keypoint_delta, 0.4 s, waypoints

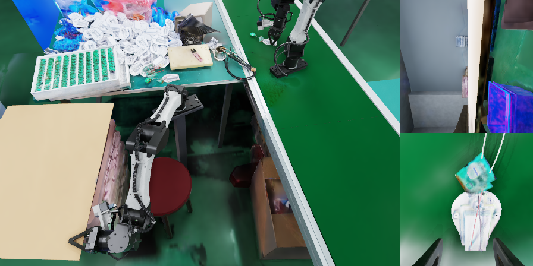R 430 793 1218, -1 100 -3, 45 3 89, 59. L -362 789 164, -100 5 0, 5 100 6, 3. Camera 818, 2 81 58, 100 -2 0

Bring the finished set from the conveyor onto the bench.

R500507504498503504502498512 L498570506501499497500508498
